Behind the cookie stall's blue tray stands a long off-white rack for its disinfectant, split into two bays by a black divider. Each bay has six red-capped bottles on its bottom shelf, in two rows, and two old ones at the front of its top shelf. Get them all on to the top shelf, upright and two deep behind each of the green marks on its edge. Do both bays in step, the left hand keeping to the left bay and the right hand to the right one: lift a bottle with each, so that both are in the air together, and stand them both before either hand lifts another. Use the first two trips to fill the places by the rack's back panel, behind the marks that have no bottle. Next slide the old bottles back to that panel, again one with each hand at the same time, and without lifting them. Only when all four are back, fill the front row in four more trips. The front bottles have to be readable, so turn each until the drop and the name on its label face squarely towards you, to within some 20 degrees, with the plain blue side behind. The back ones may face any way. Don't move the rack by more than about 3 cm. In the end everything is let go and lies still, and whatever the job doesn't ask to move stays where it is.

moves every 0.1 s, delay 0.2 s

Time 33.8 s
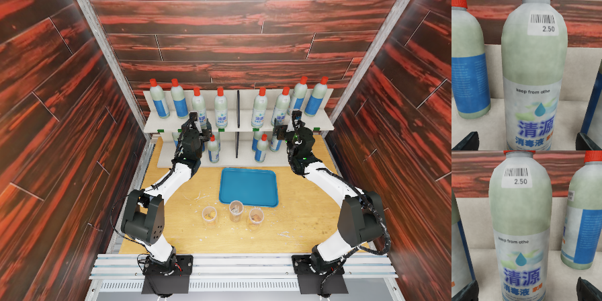C551 R566641410491496599600502509080 L467643411502497600600500498080

R498510502496500499500 L501513502494500502500
R499506501 L500511501495500502500
R500503501 L500507500
L500503500
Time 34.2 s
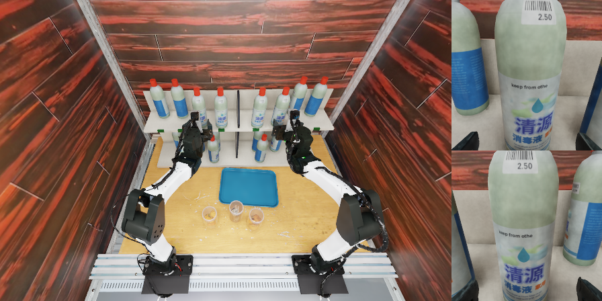C551 R566644411491500600600501509080 L468646412502502600600502498080

hold
R500498500
R500498500 L500498500
hold
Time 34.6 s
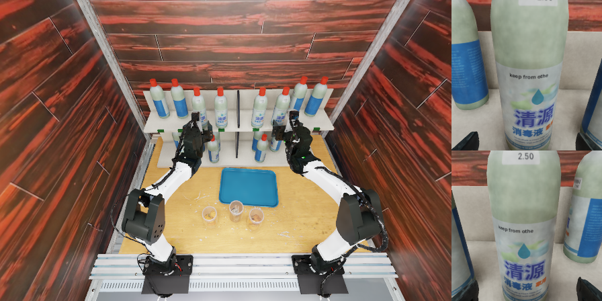C551 R566644411491501600600501509080 L468647412502504600600502498080

hold
hold
hold
L500498500
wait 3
R500501506 L498500507
R500502512 L495502513
R500503521 L495503522
R502503525 L495504524
R503502521 L495502520
R502500517 L496500517
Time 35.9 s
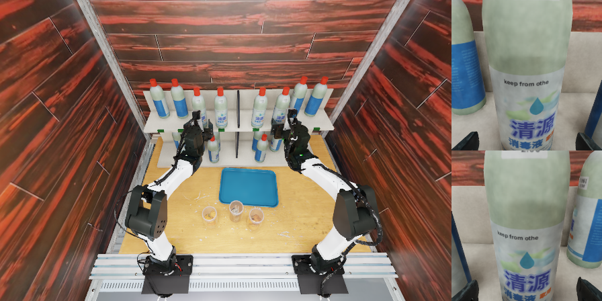C551 R564645416491501600600501509080 L468648417501503600600502499080

R503499515 L497499515501500500500
R502498512 L497499512
R502501511 L496502511
R502503509 L496501510
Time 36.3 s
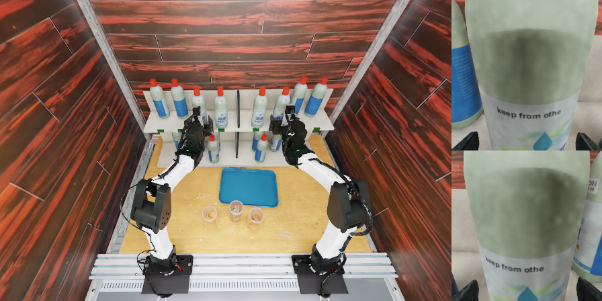C551 R564644422491499600600501509080 L468647422501502600600502499080

R502504508 L495500508
R502506507 L495501507
R502506507 L496503507
R501506506497499499500 L497503507
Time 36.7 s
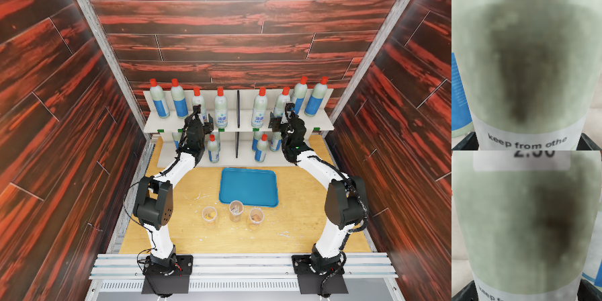C551 R564643424491498600600502509080 L468646425501501600600502499080

R500506505497499499500 L498504505
R500507503497499499465 L499505503497501501466
R499508502497499499465 L499506502497501501466
R499508501497499499482 L500507502497501501481
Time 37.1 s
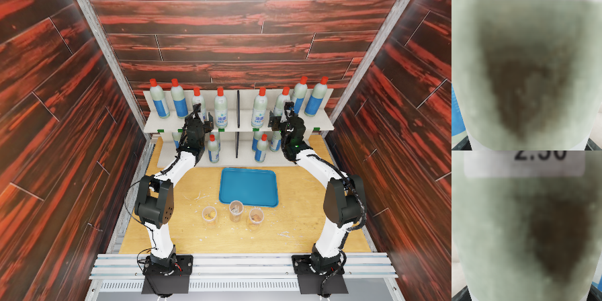C551 R564643425491498600600502509064 L468646426501500600600501499066

R499508501497499499489 L501507501498502501489
R500509501497499499489 L501507501498502500489
R501508501497499499489 L501507501498502500489
R501508501497499499490 L501507501
R501508501497499499490 L501507501
R501508501497499499490 L501507501
R501508501497499499490 L501507501
R500508501497499499490 L501507501
R499508501497499499490 L501506501
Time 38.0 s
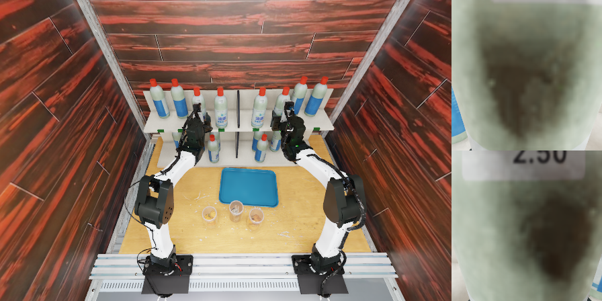C551 R564643425492498600600502509057 L468646426501501600600502499058

R498508501 L500507501
R498508501 L501506501
R499508501 L501506501
R499508500 L500506501
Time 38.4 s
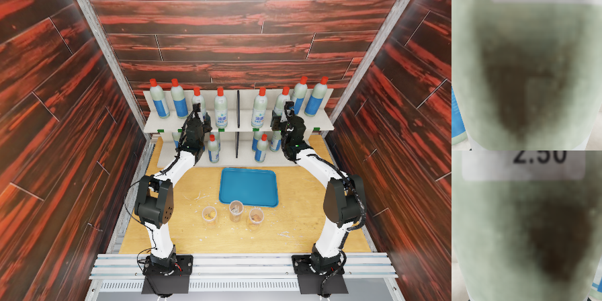C551 R564643425491499600600502509057 L468646426502501600600502498058

R500507501 L500506500
R499507501 L500506500
R500507500 L500506500
R500507500 L500506500
R500507500 L500506500
R500507500 L500506500
R500507500 L500506500
R500507500 L500506500
R500506500 L500506500
R500507500 L500506500
R500506500 L500506500
R501506501 L501505501
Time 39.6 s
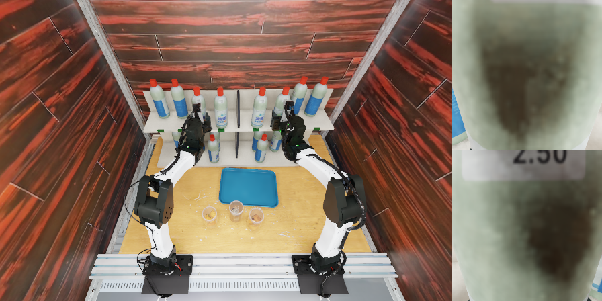C551 R564643425491499600600501509057 L468646426502500600600502498058

R500507506 L498505506498499501490
R499506511 L495505511
R499505524 L494506524
R499506535 L494506535
R500506541 L493506541498498501490
R502506541 L492506541497497501490
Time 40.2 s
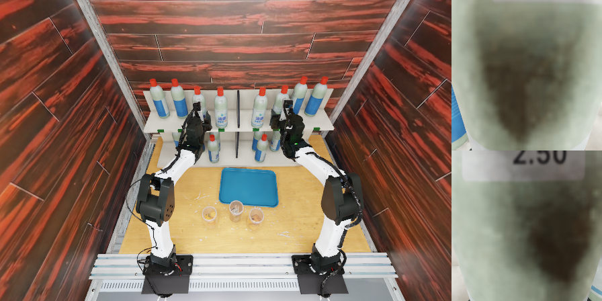C551 R562643431490498599599501510057 L468646431504500600600501496058

R503506535 L492506534497497501490
R503507529 L491506529497497501490
R504508520 L491506520497497501490
R504508515 L491506515497497501490
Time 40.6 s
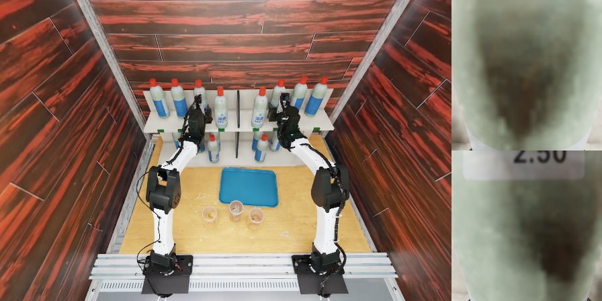C551 R562643443489498599599501511057 L468646443504500600600502496058

R504507509 L492506509497497501490
R504506506 L492506505497497501490
R504506504499502500516 L492506504498497501516
R503506503499502500516 L493505503498497501516
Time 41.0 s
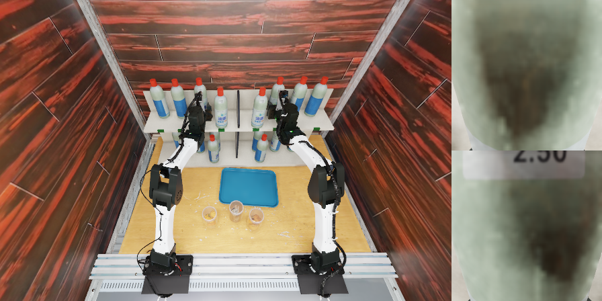C551 R562643445489499599599501511057 L468646445504501600600502496058

R503504503500502500512 L493503503499497500513
R503485500505502502500 L494488499503497500500
R502481492506502502500 L498478490506498499500
R500481486506502502500 L501477483506498499500
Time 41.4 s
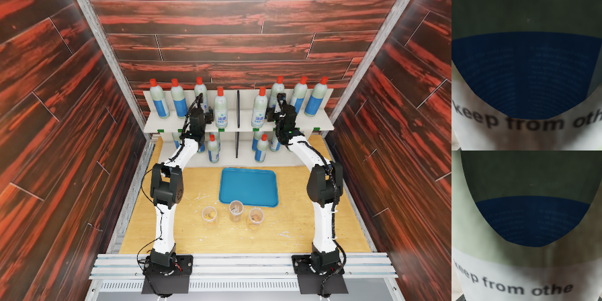C551 R561649446489506599599500511072 L468653447504508600600503496073

R500479471506501502500 L502476469505498499500
R502467460508501503500 L502471457506498500500
R500463457509501502500 L504470456506498500500
R498461456510502501500 L505468455507498500500
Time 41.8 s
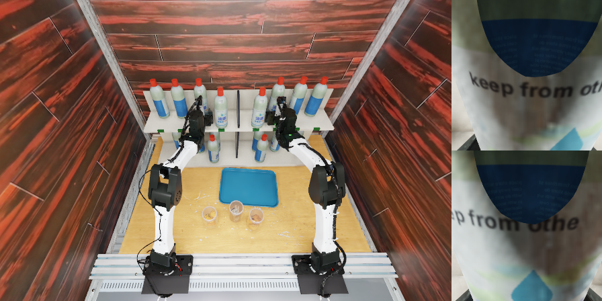C551 R563654440489509599599501511072 L467654441504509600600501496073

R499459456511502501500 L504466454508498500500
R500458454512503501500 L503464452509498500500
R498456453512504502509 L506464451509498500509
R495452454514505504509 L510459452511497499509
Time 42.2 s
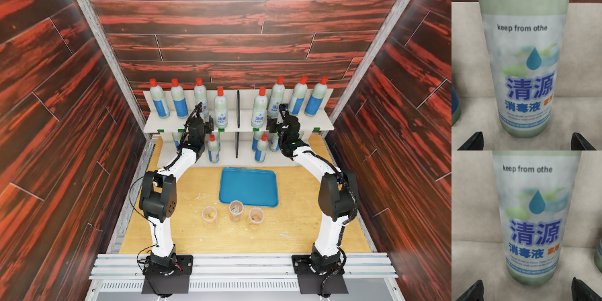C551 R562655427488513598599500512072 L469656427505512599600502495073

R494449456515506504505 L511455454512497499505
R486446462516506505500 L519452460513496498500
R480444468518507505500 L524450466515496497500
R481443475518507506500 L521450473515495497500
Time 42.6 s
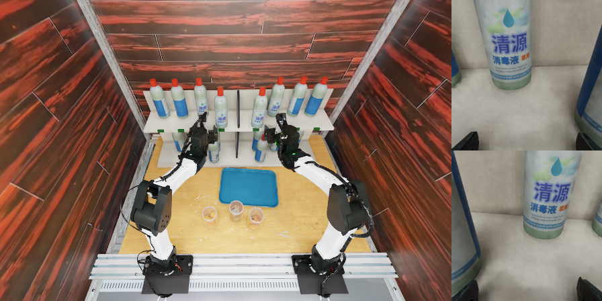C551 R557657413489517598599497511081 L475658415507516599600504493081

R482443483518507507500 L519453482514495497500
R488439491519508508500 L514451490514494496500
R490438496519508509500 L512450495514494496500
R492439499519507509500 L510451498514494495500
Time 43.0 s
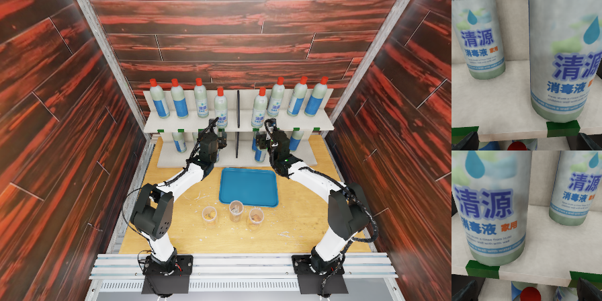C551 R547658408491517598599494510081 L485658409507515599600506492081

R493441503518506509500 L508455500513495496500
R495444504517506509500 L506459501512495496500
R495443504517505510500 L506458501512496496500
R494444503517505510500 L506457501512496495500
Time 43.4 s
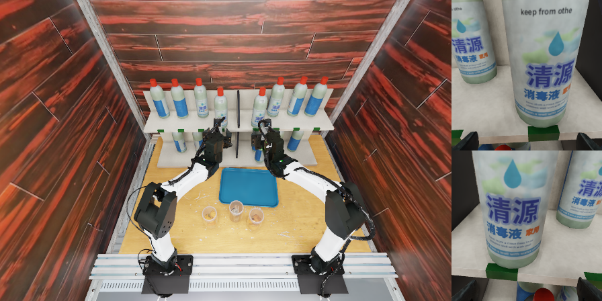C551 R543657408493515599599493508081 L489657410505514599600506494081

R495445502516504510500 L506456500512497495500
R495446503516504510500 L505457500512497495500
R496446503516504510500 L505458500512497496500
R498447502516504510500 L503459499512497496500
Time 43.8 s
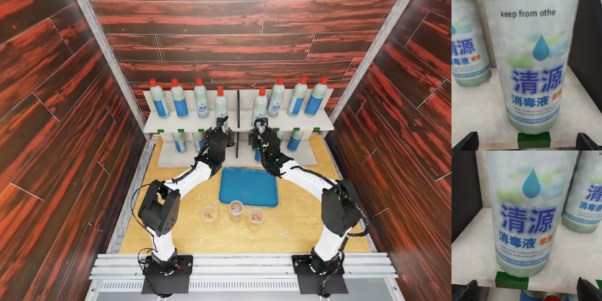C551 R540657409494514599600493507081 L492656411505513599600506494081

R500448500516504510500 L501458498511497496500
R502447499515504510500 L499457497512497495500
R503446499516503510500 L499456496512497495500
R502446499516503510500 L499457496512497495500
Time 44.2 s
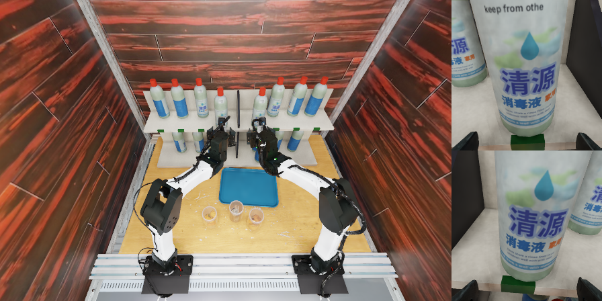C551 R539657410495514599600492506081 L493657412505513599600506495081

R502446499516503510500 L499457496512497495500
R502449499515502510500 L499460496511497495500
R502457498513502509500 L498467496509498496500
R502468497510501507500 L497477497506499497500
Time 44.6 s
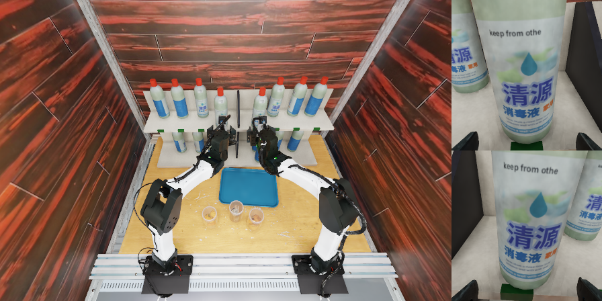C551 R539652411497509600600495504081 L493652412503508600600505497081

R502476497507500505500 L497485497504500498500
R501481497505500504500 L498489497
R501487498504500503500 L498493498
R500494499 L499498499
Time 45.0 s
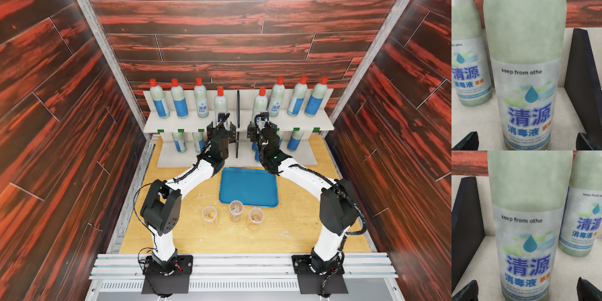C551 R540645410497502600600499503081 L493647412502503600600503498081

L500503500
R499505500 L500504501
R499505500 L500504501
R500505500 L501504501
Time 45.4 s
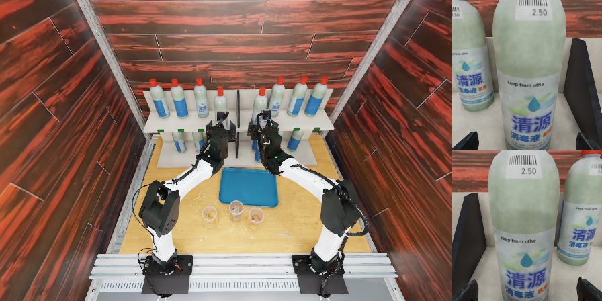C551 R540643410498499600600501502081 L493645411502501600600502498081

R500505500 L501505501
R500505500 L501504501
R500505500 L500504501
R500505500 L500504501
R500505500 L500504500
R500505500 L501504500
R500505500 L501503500
R500505500 L500503500
R500504500 L500503501
R500502500 L501502500
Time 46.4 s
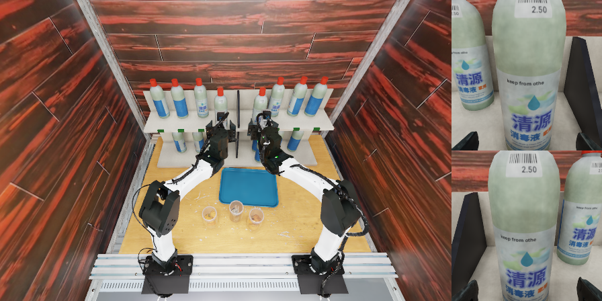C551 R540643410498499600600501502081 L493645411502502600600502498081

L501502500
L501503500
R502503507 L497504507
R503505514 L495507514500499500500
R503506523 L497507523
R500506530 L497507530
R499506528 L499504526
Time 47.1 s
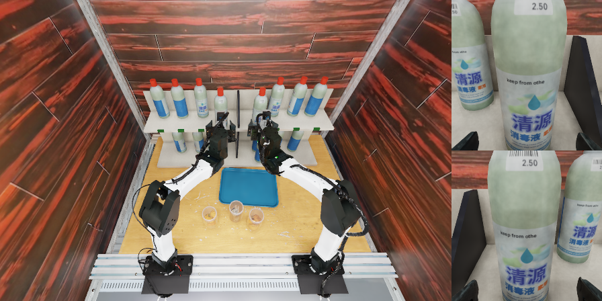C551 R540644411497500600600501503081 L492647413502503600600503498081

R498505524 L500501521
R498503521 L500499518
R498501518 L500499515
R500502518 L499501515
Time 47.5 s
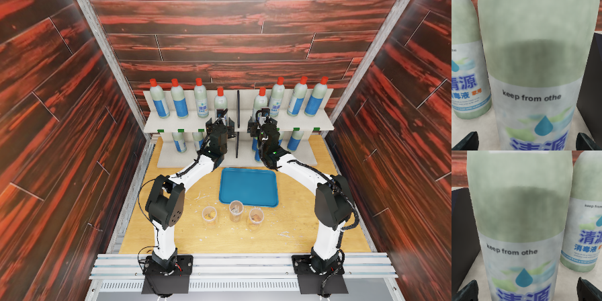C551 R540645417498500600600501502081 L492647420501502600600502498081

R500504517 L499503514
R499504515 L500503512
R499505514 L499503511
R499505513 L499503511
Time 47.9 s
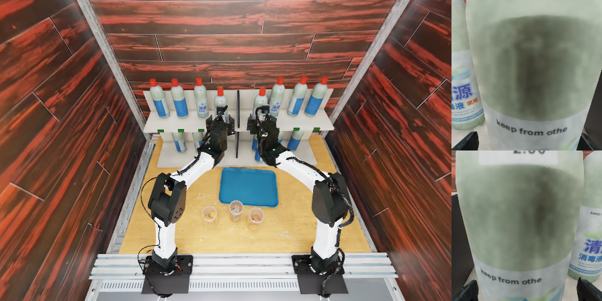C551 R540644421498499600600501502081 L492647423502502600600502498081

R499504513 L500502510
R499504512 L501503509
R498504510499500499465 L502504506499500500465
R497504508499500500465 L502504505499500500465
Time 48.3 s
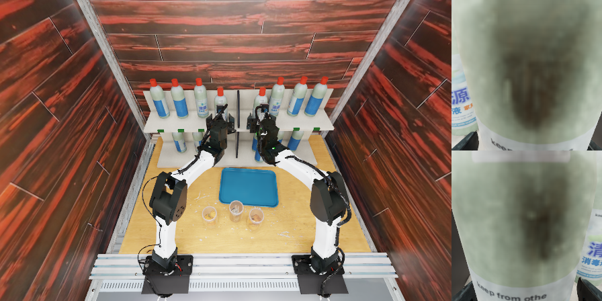C551 R540644422497500600600501503081 L492646425502502600600502498081

R496505507499500500482 L503504504499500500481
R497505507500500500489 L502504504499500500489
R498505507500500500489 L502504504500500500489
R499505508500501500489 L502504504500499500489
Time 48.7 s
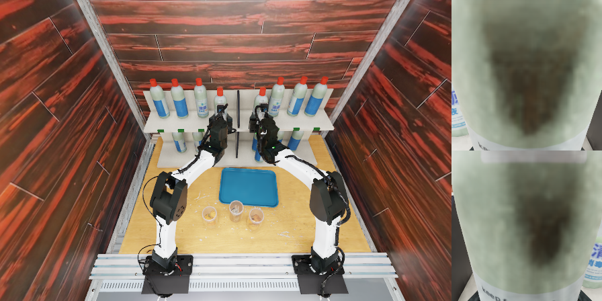C551 R539644422497500600600501503058 L492647425503502600600502497058

R499505508 L502504504
R500505508 L501504504
R500505508 L501504505
R500505507 L501504504
R499505504 L501504503
R499505502 L501504502
R499505502 L501504501
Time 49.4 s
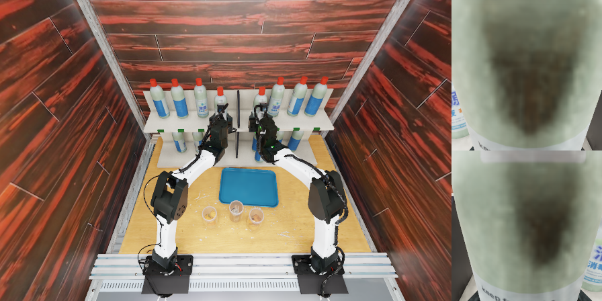C551 R539644424497500600600501503058 L493647426502502600600502498058

R500505502 L500504501
R500504501 L500504500
R500504501 L500504500
R500504501 L501504500
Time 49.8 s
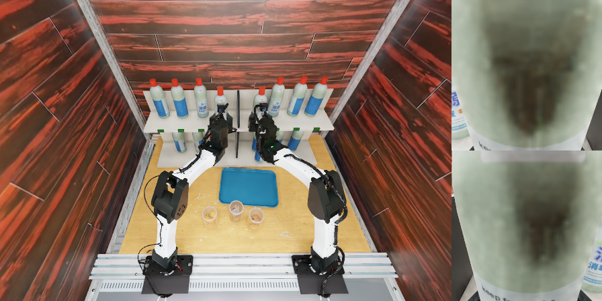C551 R539644424497499600600501503057 L493647426502501600600502498058

R499504501 L500503500
R499504500 L500504500
R499504500 L500504500
R500504500 L500503500
R500504500 L500503500
R500504500 L500503500
R499504500 L500503500
R500504500 L500503500
R500504500 L500503500
R500504500 L500503500
R500504500 L499503500
R500504500 L500503500
R502504507 L497503507
R503504513 L495503513
R500504526 L496503525
R499504536 L495504536
R499504541 L494504542
R501505540497500498490 L494504542497501501490
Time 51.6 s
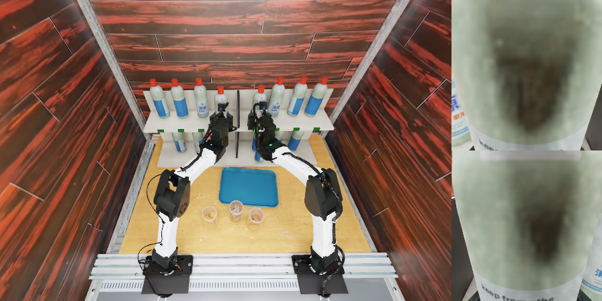C551 R538644430498498600600502502057 L493647431501500600600502499058

R503505534497500498490 L494504535497501501490
R503505529497500498490 L495505530496501501490
R503505520497500498490 L495505520496501501490
R503505514496500497490 L495505515496501501490
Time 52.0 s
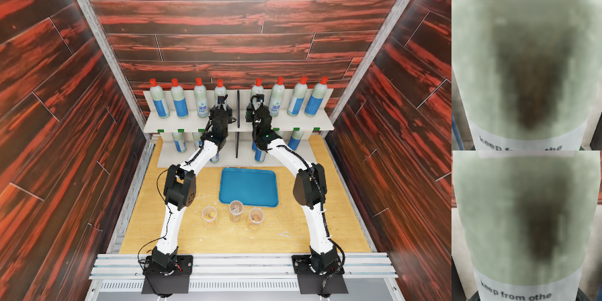C551 R537644442498497600600503502057 L492647444501499600600501499058

R503505507496499497490 L496505507496501502490
R503505506498499498490 L497505504497501502490
R502504505499498498516 L497504503498501501516
R502503504499498498516 L498504503498501501516
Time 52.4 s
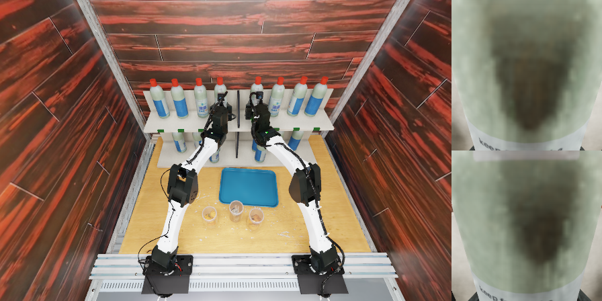C551 R537644444499500600600502501057 L492647446501500600600501499058

R502502503500498498512 L498502502498501501513
R501487499503499499500 L498492499
R497483488504499500500 L502480490503502499500
R493482479504498500500 L507479482504502499500
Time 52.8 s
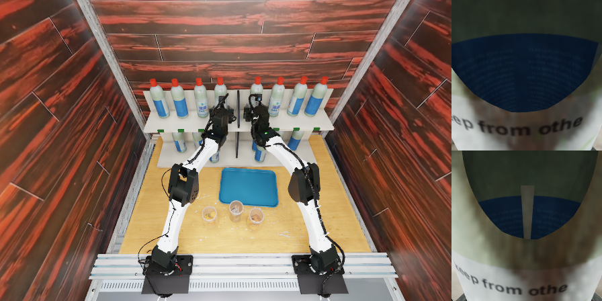C551 R537649446498504600600501502072 L492653447501506600600504499073

R495480465504498500500 L506478469504502499500
R499467454506498500500 L503475458504501499500
R497467456505497499500 L504474459503502500500
R508466460506496499500 L498473461504501500500
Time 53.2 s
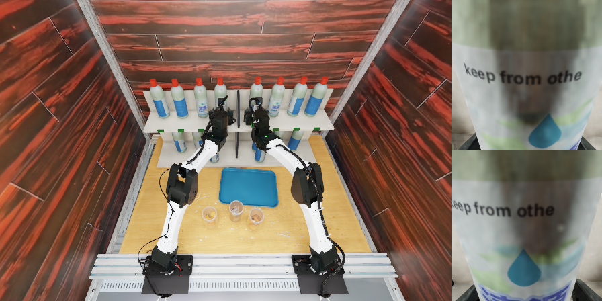C551 R537653439497506600600501503072 L492654442501506600600502499073

R521465464507496500500 L491473463505499500500
R531465463508495500500 L484472460505498500500
R532467462508493500509 L481475459505497501509
R532467462510492501509 L480477460505497500509
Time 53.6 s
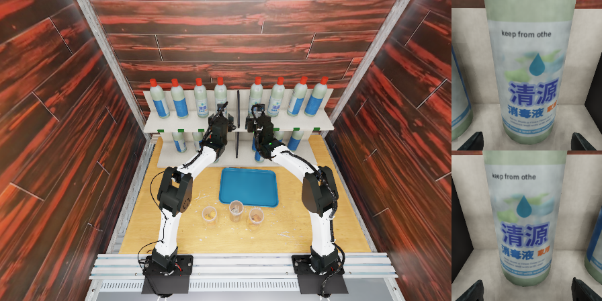C551 R540654428492510599600501507072 L491654431501508600600502498073

R529467460511491502500 L478476460507496499505
R518464470511492502500 L483472471508497499500
R516466471511492502500 L481474472508497499500
R518470470512491503500 L478476471508496499500
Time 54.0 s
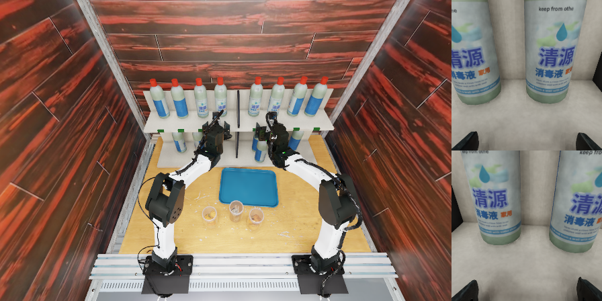C551 R551657417487511599599500513081 L485657420498510599600504501081

R524474463512490502500 L472480466508495499500
R519472472511492502500 L477477474508496499500
R518478476510491502500 L476482478508496499500
R518480476511489502500 L473485479508495498500
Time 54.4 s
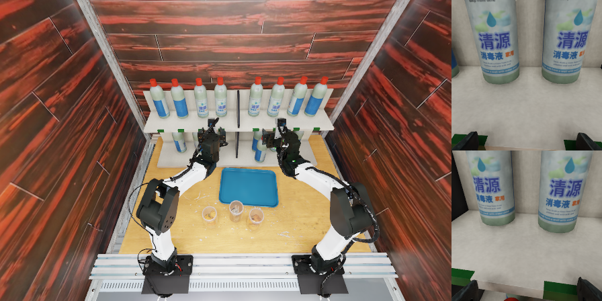C551 R558660409481511598598502519081 L479660411496510599600505504081

R523482471512488502500 L466485475509494497500
R516469477515490503500 L472472481512495496500
R514468483517489503500 L474471486513495496500
R515472488517488502500 L475476489514495496500
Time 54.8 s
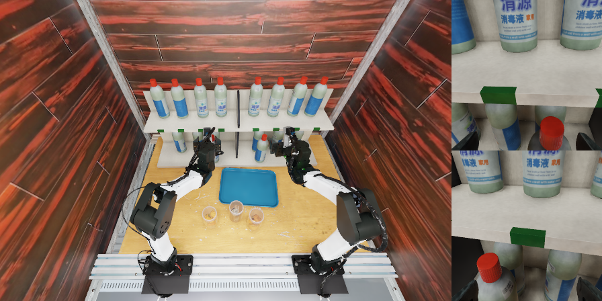C551 R568669404475515596597504525081 L472669405491514599599508508081

R520483487516486502500 L471488489512494497500
R516479490515489501500 L477482491511495497500
R512483495514488500500 L478481497512495496500
R512489499514487500500 L478484502513496496500
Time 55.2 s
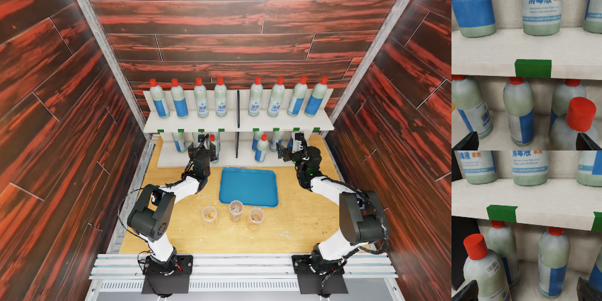C551 R576673401467511594594507532081 L465675402487513598599507512081

R517497501513486500500 L473495504511495497500
R515494499512490499500 L479496504509496498500
R513491500513489499500 L482496506509497498500
R513488502515488498500 L483493508510497498500
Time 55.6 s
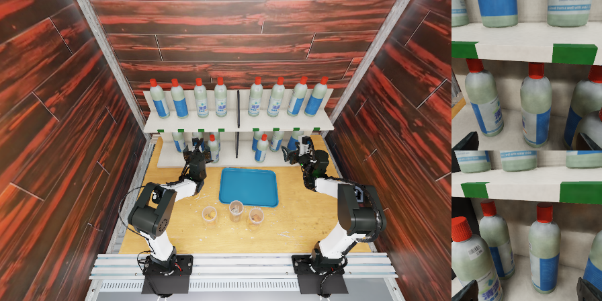C551 R584681403460510591591510540081 L458680403481511598598506518081

R518495505514486498500 L478499510510496498500
R516489505514489498500 L482496508509497499500
R515483507515489497500 L483496509509497499500
R515482509517488496500 L483494511510497499500
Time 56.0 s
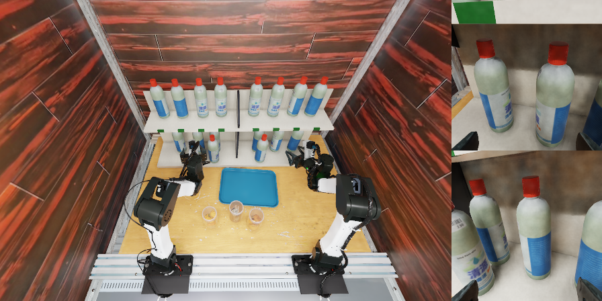C551 R591691404452509587587513547081 L451688405476510597597506523081

R519489513516487496500 L479498514510497499500
R516489509514490496500 L484492512510498499500
R517490509513490496500 L485488514511498499500
R517489512513488496500 L486484516512498499500
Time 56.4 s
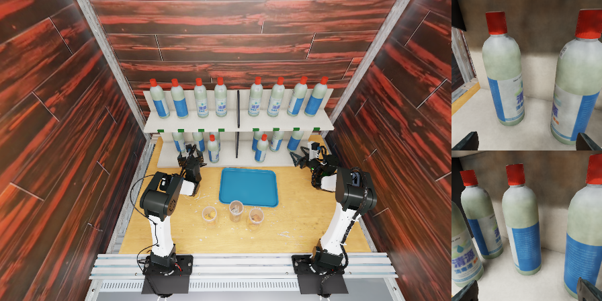C551 R598697408445505583583513554081 L445698407472512595596507528081

R522494517513487496500 L483489519512497499500
R516492511511490496500 L486486515510498499500
R516491512510491496500 L488484515510498500500
R512486514510491495500 L491480516511499500500
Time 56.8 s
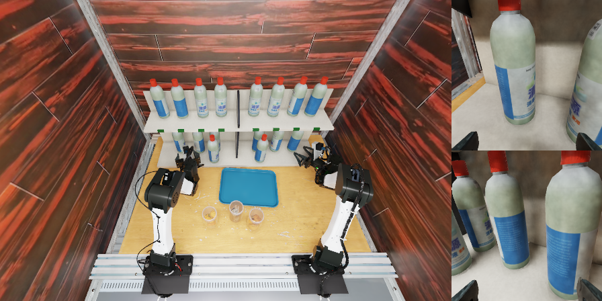C551 R605702413438502578578512562081 L440704410468511594595506532081

R513485519510491495500 L491481518511499500500
R510488514507493496500 L491483514509499500500
R508490511506494496500 L493481512509499500500
R508489510505495496500 L495478512509500500500
